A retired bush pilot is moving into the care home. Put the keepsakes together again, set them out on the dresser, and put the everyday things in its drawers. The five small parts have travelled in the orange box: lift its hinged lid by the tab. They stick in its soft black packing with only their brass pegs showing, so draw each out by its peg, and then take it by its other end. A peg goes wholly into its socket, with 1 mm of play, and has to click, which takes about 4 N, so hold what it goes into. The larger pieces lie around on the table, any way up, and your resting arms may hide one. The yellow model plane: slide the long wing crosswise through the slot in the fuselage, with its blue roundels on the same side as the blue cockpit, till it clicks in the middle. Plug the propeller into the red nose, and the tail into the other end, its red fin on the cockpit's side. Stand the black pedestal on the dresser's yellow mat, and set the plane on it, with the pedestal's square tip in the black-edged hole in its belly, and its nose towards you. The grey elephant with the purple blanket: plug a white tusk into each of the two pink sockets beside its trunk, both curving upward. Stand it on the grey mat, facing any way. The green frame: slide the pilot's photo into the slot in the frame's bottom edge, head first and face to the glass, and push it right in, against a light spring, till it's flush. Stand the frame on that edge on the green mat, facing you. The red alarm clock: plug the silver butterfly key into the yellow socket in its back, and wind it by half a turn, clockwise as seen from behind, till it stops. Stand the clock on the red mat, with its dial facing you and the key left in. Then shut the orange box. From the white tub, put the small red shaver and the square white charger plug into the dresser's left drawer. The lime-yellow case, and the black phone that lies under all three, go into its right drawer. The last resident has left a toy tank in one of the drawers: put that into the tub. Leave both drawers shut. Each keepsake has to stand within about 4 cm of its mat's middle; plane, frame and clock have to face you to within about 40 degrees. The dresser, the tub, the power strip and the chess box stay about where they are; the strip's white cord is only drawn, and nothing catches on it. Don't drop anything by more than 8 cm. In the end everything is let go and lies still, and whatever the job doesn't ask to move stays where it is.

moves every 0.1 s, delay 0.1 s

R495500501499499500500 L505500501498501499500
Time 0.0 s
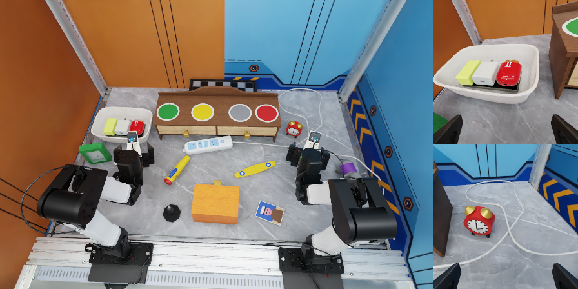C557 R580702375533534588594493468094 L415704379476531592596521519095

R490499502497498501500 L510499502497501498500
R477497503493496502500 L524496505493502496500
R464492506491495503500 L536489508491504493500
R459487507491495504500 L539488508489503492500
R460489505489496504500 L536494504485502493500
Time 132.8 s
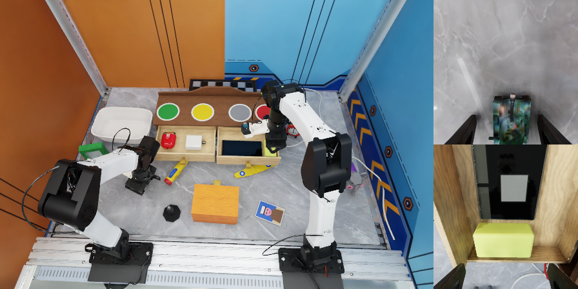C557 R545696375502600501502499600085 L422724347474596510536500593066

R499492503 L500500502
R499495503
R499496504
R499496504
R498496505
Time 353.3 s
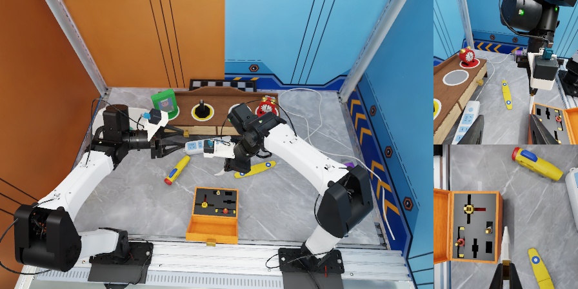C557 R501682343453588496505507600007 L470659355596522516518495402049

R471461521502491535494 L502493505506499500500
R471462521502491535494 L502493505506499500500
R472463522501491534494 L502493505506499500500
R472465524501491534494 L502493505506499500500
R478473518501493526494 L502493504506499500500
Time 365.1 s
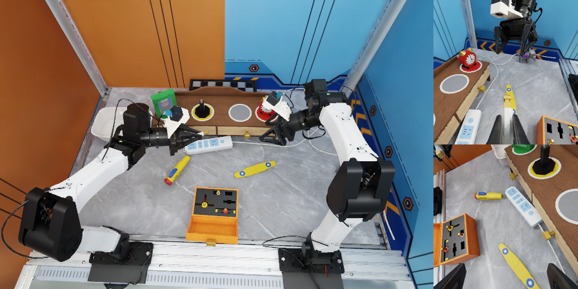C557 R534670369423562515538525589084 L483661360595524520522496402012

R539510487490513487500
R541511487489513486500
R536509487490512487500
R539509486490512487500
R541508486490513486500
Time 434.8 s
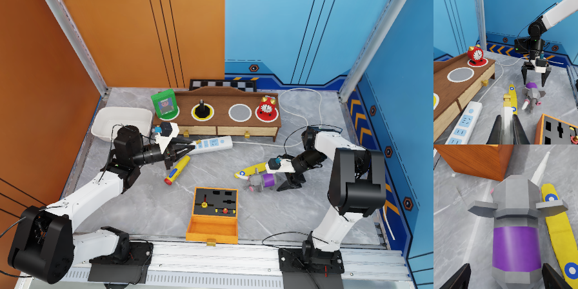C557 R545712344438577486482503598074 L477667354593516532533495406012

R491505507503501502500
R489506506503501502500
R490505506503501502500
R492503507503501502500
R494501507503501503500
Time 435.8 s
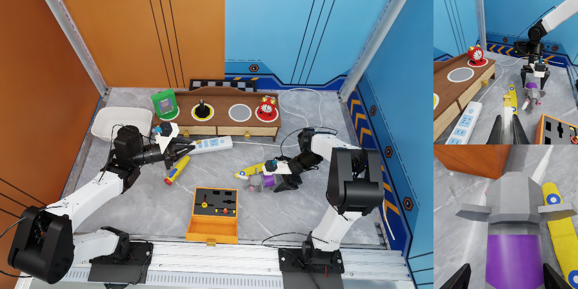C557 R544715344438577486482503598074 L477667354593516532533495406012

R495498506503501503500
R495498506503501503500
R495497507503501503500
R495497507503501503500
R495498506502501502500
R496498505
R496498505
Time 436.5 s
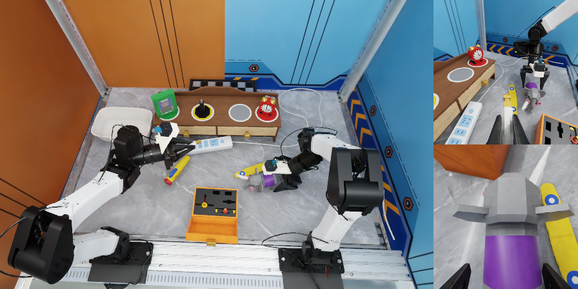C557 R543715344438577487482502598074 L477667354593516532533495406012

R496498505
R496498505
R496498505
R496498505502500502500
R496498505502500502500
R497498504
R497498504
R497498504
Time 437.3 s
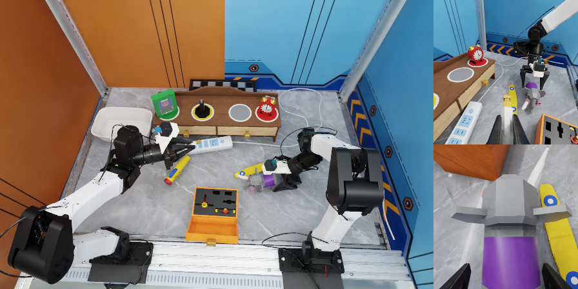C557 R543715344437577487483502598074 L477667354593516532533495406012

R497498504
R497498504
R498498504
R498499504
R499499503
R499499503
R499499503
R499499502
R499499502501500500460 L502503499501500501490
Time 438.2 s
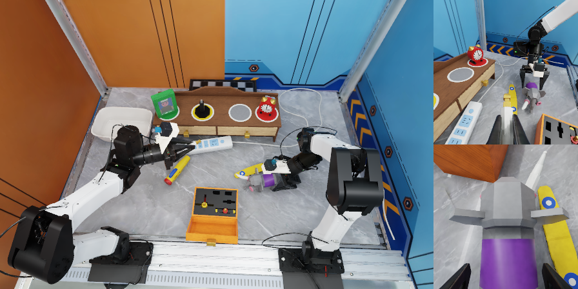C557 R543715345436576488483501598074 L477667354593516532533495406012

R500499502501500500460 L504506498501499503490
R500499502501500500460 L511517496504496509490
R500499502501500500460 L516529495506493515490
R500499502501500500460 L519535496507491519490
R500499502501500500460 L516538499507489521490
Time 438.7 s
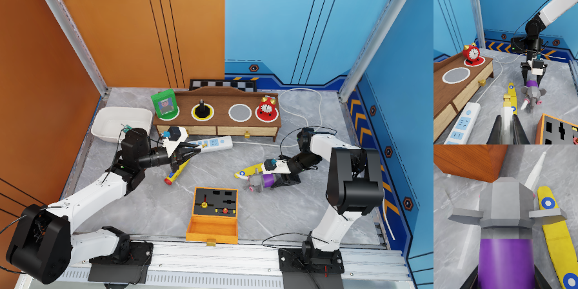C557 R542715345436576488483501598047 L483670352592521532533502406012

R500494502 L514530507505490517490
R500489502 L513523513503491512490
R498475504 L507515515501493508490
R496462505502501500490 L503505512502494504490
R488453510504503500490 L499499508503496502490
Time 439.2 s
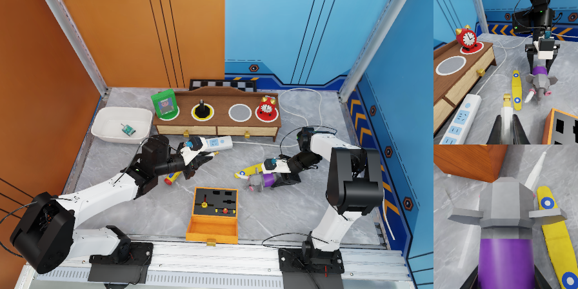C557 R542713346437577488483501598047 L490679352586533539537511408012

R481449512505505500490 L499499505502497502490
R477450513504506500490 L499499504
R476452515504508501490 L500499503
R477453517505509501490 L500500502
R476452518506510501490
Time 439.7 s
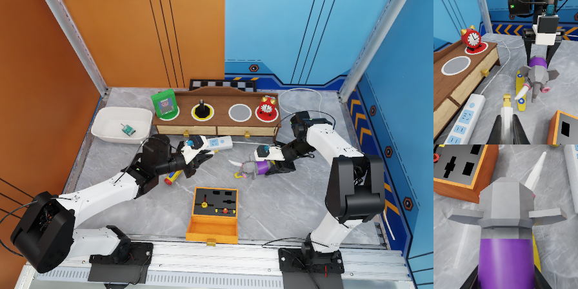C557 R535699352438578494486496599047 L490679353585533541539513409012

R482459515506508501490
R482458516507509501490 L499500502
R483460516508509501490
R482459517509508501490
R483459517510507502490
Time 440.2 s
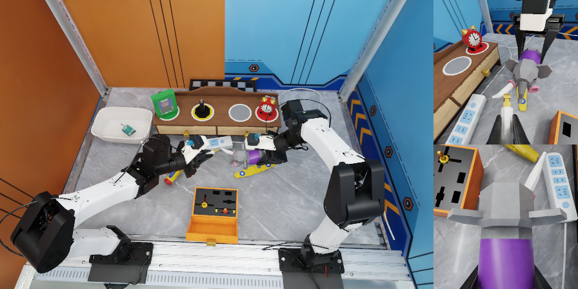C557 R528690356439579501494495600047 L490678353584534542540514409012

R487461517511506502490
R492468514510505502490
R493470513510504503490
R493470512510504503490
R492468513511503503490
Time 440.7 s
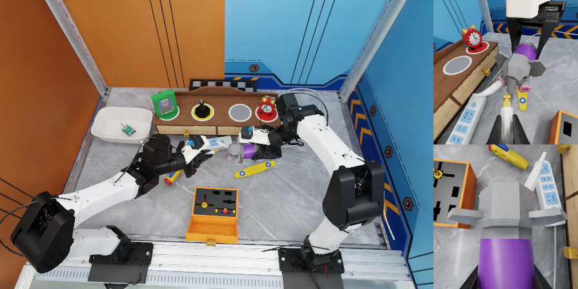C557 R524685358441580505500494600047 L490679353584534542540514409012

R491467514512503503490
R491467514513503504490
R491467514512503504490
R492468514513502504490
R494469514513501504490
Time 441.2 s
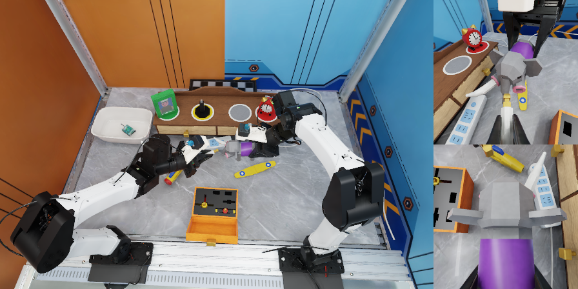C557 R522683359441581507503493600047 L490679353584534542540514409012

R495471513512501504490
R496472512512501504490
R496472512512501504490
R496473511512500504490
R496473511512500504490
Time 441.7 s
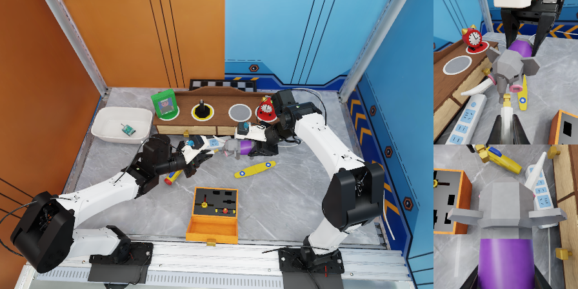C557 R521682360441581508504493600047 L490679353584534542540514409012

R496473511512500504490
R496473511512500504490
R496473511512500504490
R496473511512500504490
R496475510511500504490
R497483508508500503490
R498493504503500501490
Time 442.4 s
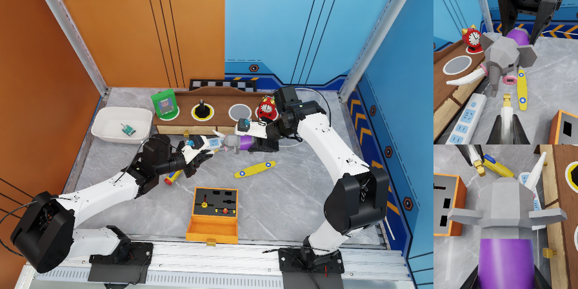C557 R521676362440578515504484599047 L490679353584534542540514409012

R498500502
R499501502
R499502502
R500503502
R500503501
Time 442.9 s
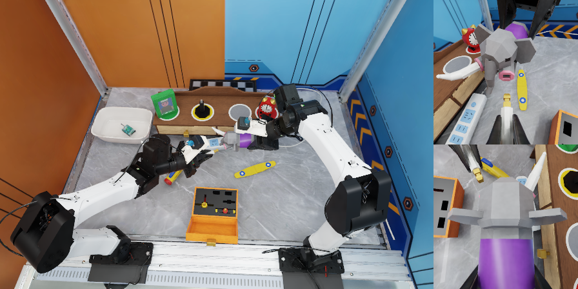C557 R520675363439578517504482598047 L490679353584534542540514409012

R500503501
R500503501
R500503501
R500503501
R500503501
R500503501
R500503501
R500503501
R500503501
R500503501
R500503501
R500503500
R500503500
R500502500
R500502500
R500502500 L504499502501501498490
R500502500 L512498507503502495490
R500502500 L515496509504502493490
L513494506503502494490
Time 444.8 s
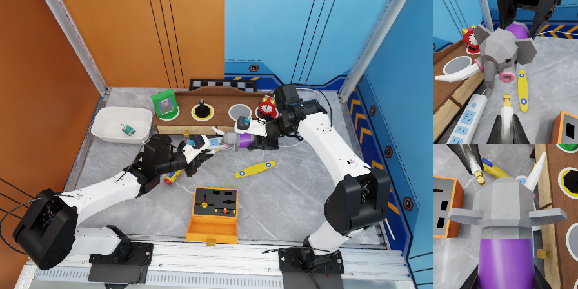C557 R520675363439578516504482598047 L491680355584534542540514409012

L509489502503502494490
L506488500503502495490
L505491499502502496490
L504495497501502498490
L504497497
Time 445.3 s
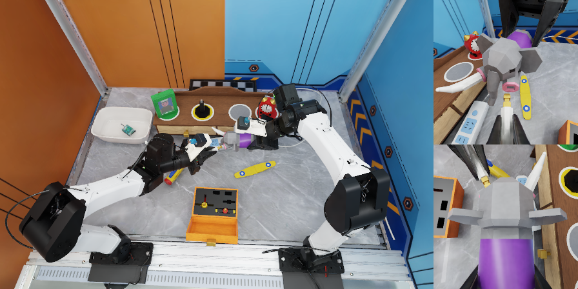C557 R520675363439578516504483598047 L493679356585529543540515410012

L503497497
L503498497
L503498497
L503498497
L503498497
L503498497
L503498497
L503498497
L502498498
L501498499
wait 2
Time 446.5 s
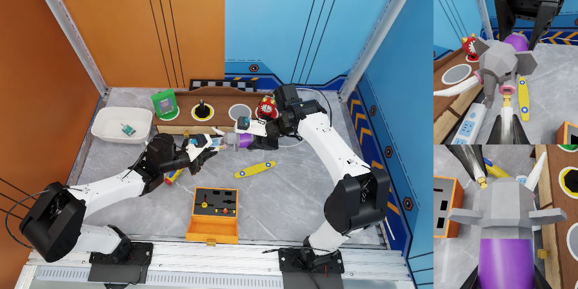C557 R520675363439578516504483598047 L494678356586529542539515409012

hold
L500500501
L501500501
L502501501500499499490
L503501502
L504502502
L504502504
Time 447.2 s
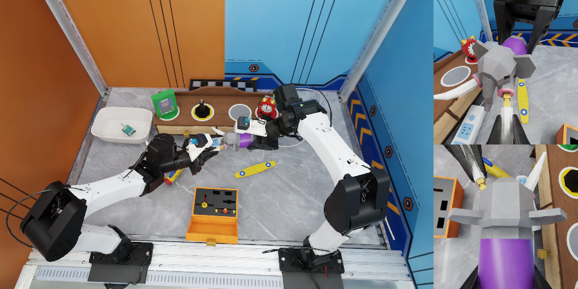C557 R520675363439578516504483598047 L495678355587527541539515409012

L505501505
L506499506
R498500498500499501490 L507497505501499499490
R497499497500498502490 L507495504
R495499496499498502490 L506493503502500499490
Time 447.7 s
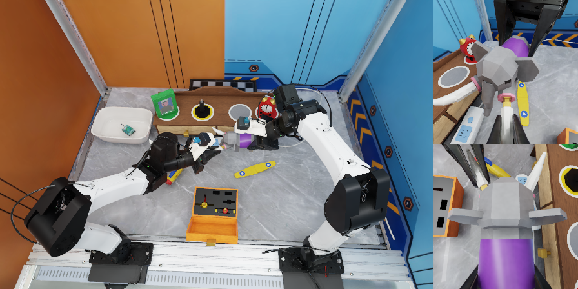C557 R521675363440578516504483598047 L497678356587528541539513409012

R494499495499497503490 L507491503503500498490
R492498493498497504490 L508489503504500498490
R491498492498496504490 L508487502504500497490
R490498491498496505490 L509486502505501497490
R489498490497495505490 L509485502505501497490
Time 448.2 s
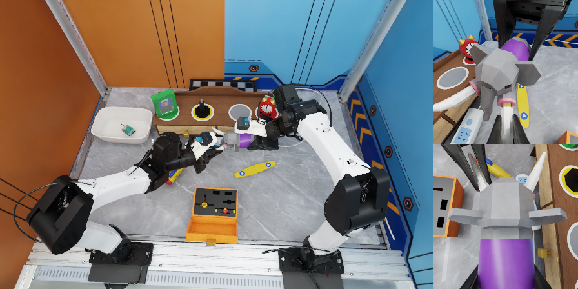C557 R520675363440578516504483598047 L498678357587528541539513409012

R490498490497496505490 L508485503505501497490
R489497489497495505490 L509484503506501496490
R489497489497495506490 L508484502506501496490
R489497489497495506490 L508483502506501496490
R488497489497495506490 L508483501506501496490
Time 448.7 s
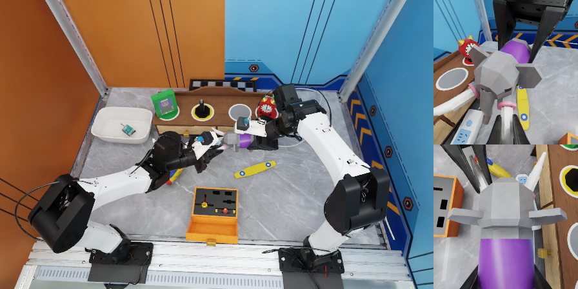C557 R520675363440579516504483598047 L499678357587528541539513409012

R488497489497495506490 L508483501506501496490
R488497489497495506490 L508483501506501496490
R488497489497495506490 L508483502506501496490
R488497489497495506490 L508483502506501496490
R488497489497495506490 L508483501506501496490
R488497489497495506490 L508483501506501496490
R488497489497495506490 L507483501506501496490
R489497490497495506490 L507483501506501496490
R490497491497496505490 L508483501506501496490
R494498494498497503490 L507483501506501496490
R497499497499499502490 L507483501506501496490
R499500499500499501490 L506487501504501497490
R500500500500500500490 L504490501503501498490
L502494501502501499523
L501498500501500500523
L500499500500500500519
L498504499
L493503496
L488502493
L478499488
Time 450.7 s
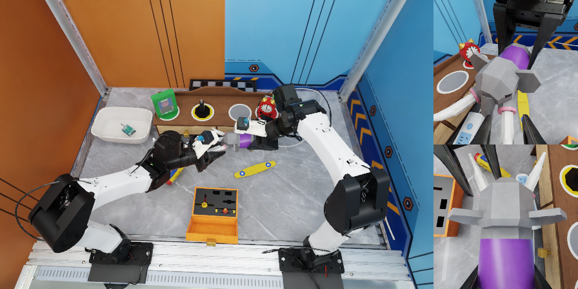C557 R520676363441579516504482598047 L499677357587526541538514409033

L469498483
L471502486498499502500
L480508489497500503500
L490515492496501504500
L492519494495500505500
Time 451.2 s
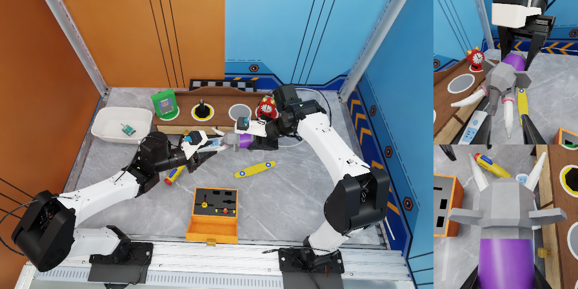C557 R520676363441579516504482598047 L493671354588523541539515409033

L492517496496500505500
L492516497497499504500
L492514497498499504500
L493513497498499503500
R501494507499504502490 L493513497498499503500
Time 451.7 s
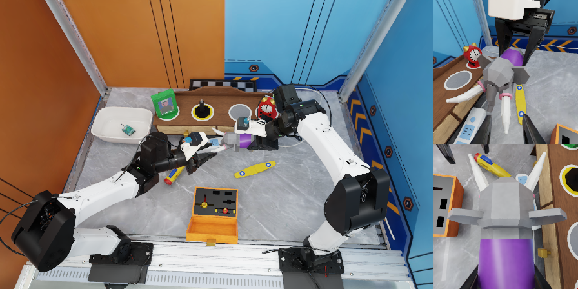C557 R520676363441579516504482598047 L492672353588524540538514408033

R503489513498508504490 L493513497498499503500
R506480524497514506490 L493512497498499503500
R508471532496519508490 L493512497498499503500
R508474528497516508490 L494509498498499503500
R510470535498520509490 L496511495497500503500
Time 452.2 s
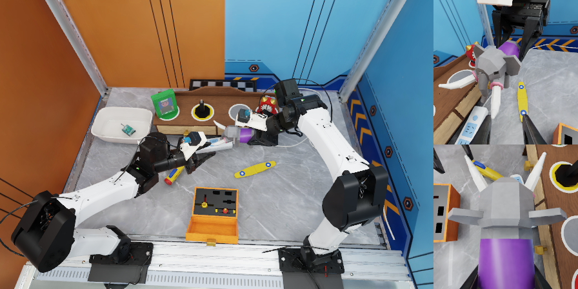C557 R521672367440578518514488598047 L491672355587524542540514409034

R513466542499524509490 L498513493497502503500
R511468542497526509490 L499510494498501503500
R509472541495527508490 L499509494498501502500
R507480538494528505490 L498509495498501502500
R507487538494529502490 L498508495
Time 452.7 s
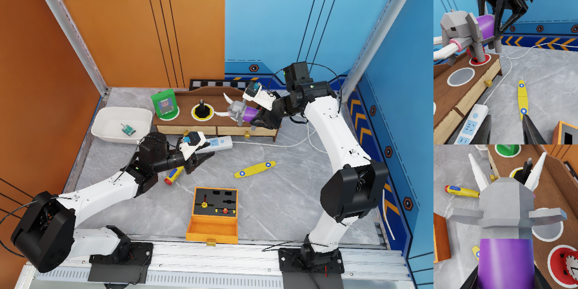C557 R524662380440573531541496591047 L491673354587525542539514409034

R504495535495530498490 L498508495
R500501533496531495490 L498508496
R494504530497531492490 L498508496
R491505530500531491490 L498508496
R493504530502532491490 L498508496
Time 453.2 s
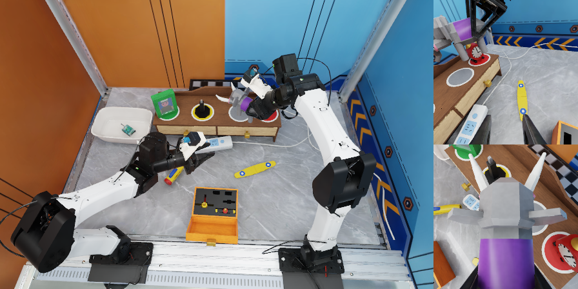C557 R522664388454580539568504573047 L491673354588525541539513409034

R497503529503534492490 L498508496
R501499530505535494490 L498507497
R503496531506535495490 L499504497
R506494531507535497490 L499501498
R508493530507535499490 L499500499
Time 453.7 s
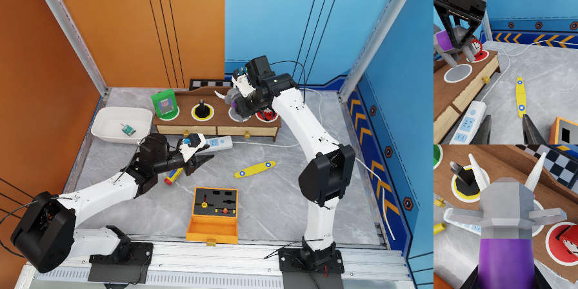C557 R517669394475585546588501547047 L490675353587528541539513409034

R510494528507536500490
R511495527507536501490
R511497526508536500490
R510499524508535500490
R509501522510535498490
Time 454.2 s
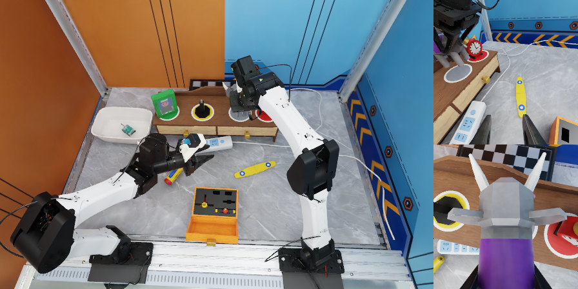C557 R515672400491585551599503513047 L490675353587528541539513409034

R508502520512535496490
R509504517513531495490
R510504516514527494490
R513501515513522494490
R515501516513517494490
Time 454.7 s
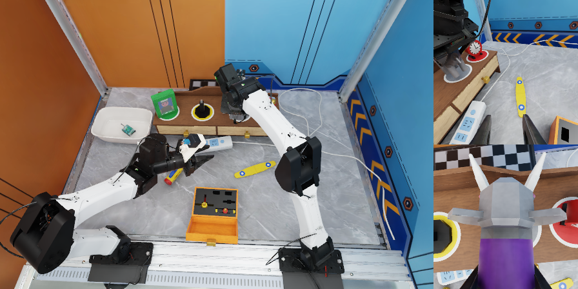C557 R512678402507584554599502484047 L490675353587528540538513409034

R515503516511513494490
R515503515510510494490
R513498515511508495490
R512497515511507495490
R512495514511506495490
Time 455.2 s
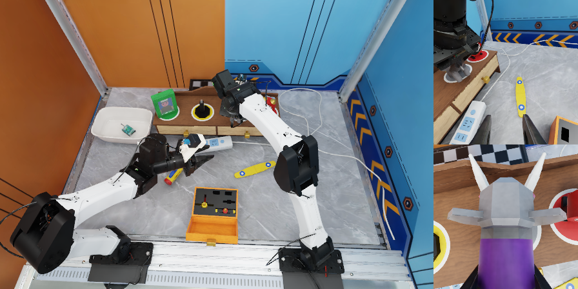C557 R513683402512583554597501476047 L490675353587528540538513409034

R512491513510506495490
R513492511509506495490
R512492509508505495490
R513492509508505495490
R513491508507505495490
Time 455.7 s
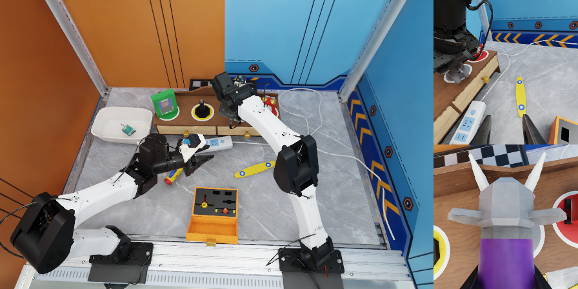C557 R512685404514581556597501475047 L490675353587528540538513409034

R512491508507505495490
R512491508507504496490
R512491508507504496490
R512491508507505495490
R512491508506504495490
R512491508506504495490
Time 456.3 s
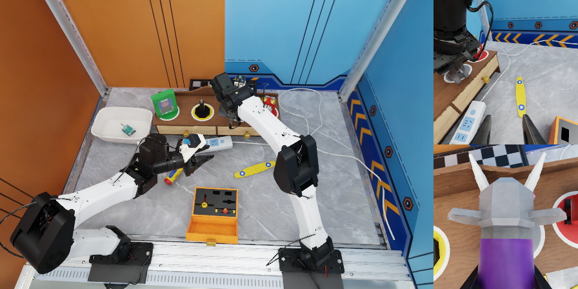C557 R512685404514581557597501475047 L490675353587528540538513409034

R513491508506505495490
R512491508506504495490
R512491508506504495490
R512491508506504495490
R512491508506504495490
R512491508506504495490
R512491507506504495490
R512491507506504496490
R510492507506504496490
R509491506505503497490
R509491506505503497490
R508491506505503497490
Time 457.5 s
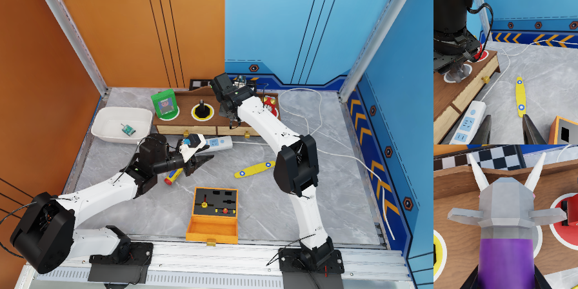C557 R513685404516580558597500474047 L490675353587528540538513409034

R508491505505503497490
R508491505505503497490
R508491505505503498490
R508491505505503498490
R508491505505503498490
R508491505504503497490
R508491504504503497490
R508491504504503497490
R508490504504503497490
R508490504504503497490
R508490504504503497490
R508490504504503497490
R508490504504503497490
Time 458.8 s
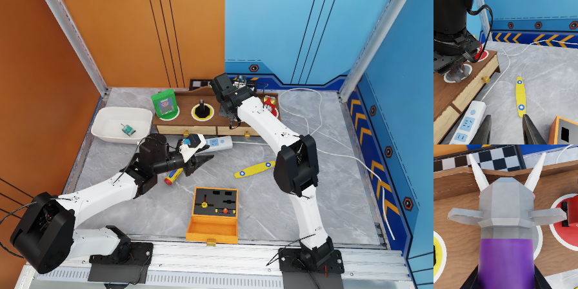C557 R513685404516580558596500474047 L490675353587528540538513409034

R507491504504502498490
R506492503503502499490
R504493502
R503493502
R502494502
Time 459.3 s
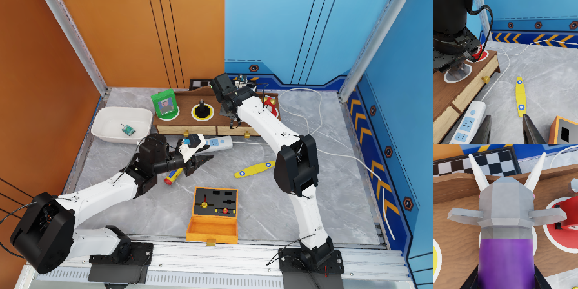C557 R515684405519578559596498472047 L490675353587528540538513409034

R501494502
R501494501
R501494502
R501494502
R501494502
R501494502
R501495502
R501495501
R501499501
R501502501
R501502501
R501505500
R501505501
R501506500
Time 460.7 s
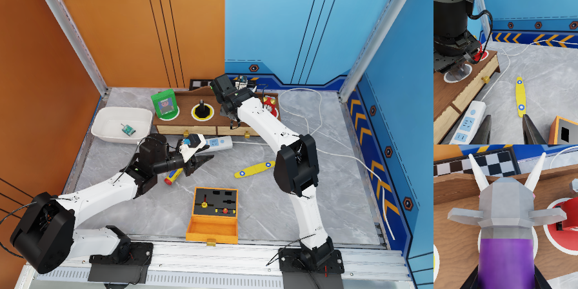C557 R515685405520578560596498471047 L490675353587528540538513409034

R501508498
R501511497
R501512496
R501515496
R501517495
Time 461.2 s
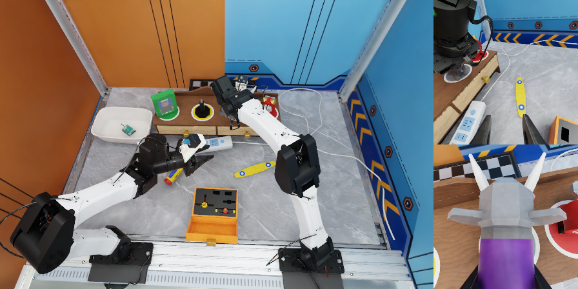C557 R515686406520576562596499471047 L490675353587528540538513409034

R501518496497499500490
R501518496497499499490
R501518496496499499490
R500500500500500500490
hold
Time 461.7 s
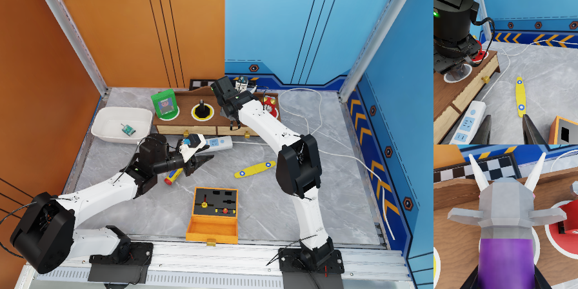C557 R515686407519575563596500471047 L490675353587528540538513409034

hold
hold
R500501500499500500529 L501501499499499501500
R500501500498499499529 L501501499497498501500
R500501500497499499526 L500503497492494504500
R500508497493498499500 L499504496487490506500
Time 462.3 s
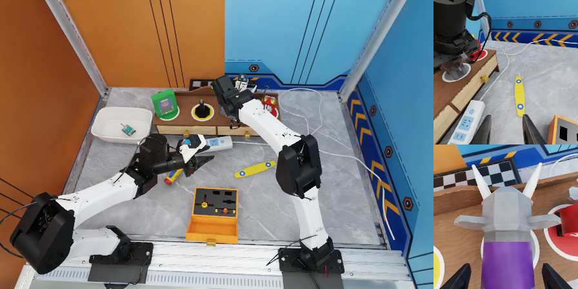C557 R515683408519573565595502470074 L490676352587529540538512408034

R501516494491498498500 L498504495482486508500
R501523492490498497500 L496503496480484509500
R499527488489498496500 L493507496478482510500
R498525485489497496500 L490512494477480512500
R495514479490497497500 L489514493476480513500
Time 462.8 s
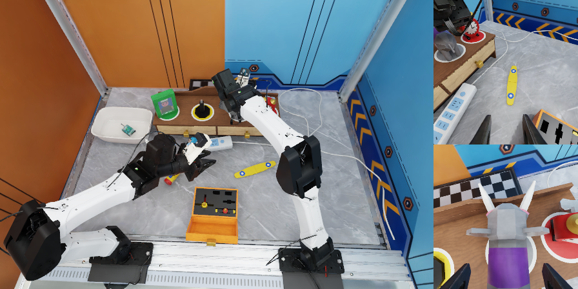C557 R516678409519572567595503469074 L491676348580543542546500411034

R492504472491497497500 L489513491477480513500
R493497470492498498500 L488512491477479513500
R491490469493498499500 L489515490477479514500
R494491475494498500500 L489519490476479515500
R498496481494499500500 L488520489477479515500
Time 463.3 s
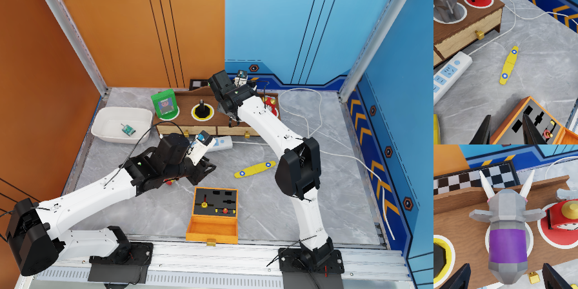C557 R514676403520574564595500470074 L490678342564566540564484425034

R501503485494499499500 L487519487478478515500
R500508487494499499500 L486517485478478516500
R500509488494498499500 L486515484479478516500
R499509488494498499500 L485515483479478516500
R499509488494498499500 L484515480480478517500
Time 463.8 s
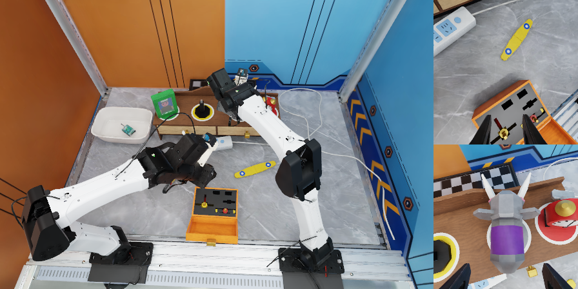C557 R514674402520574564595501469074 L489682336544584531580479444034

R499509488494498499500 L484515479480478518500
R499509488494498499500 L484514479481479518500
R499509488494498499500 L483514479481479518500
R499508489495498499500 L483514478481479519500
R498507491496498500500 L484512476481479519500
